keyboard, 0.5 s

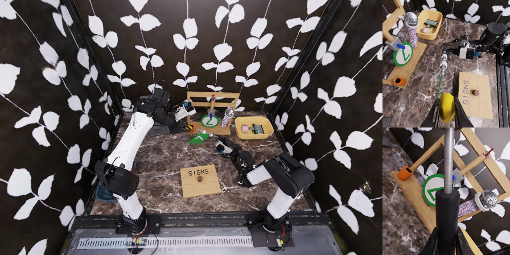R 199 724 517, -34 1 94, 59 -77 23, 22. L -9 558 469, 73 66 17, 26 -5 -96, 19. Camera 873, 1 77 64, 100 -1 0

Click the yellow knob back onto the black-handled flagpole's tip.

R> r1 x13 L> d14 f23 s3 k3 j1 x12
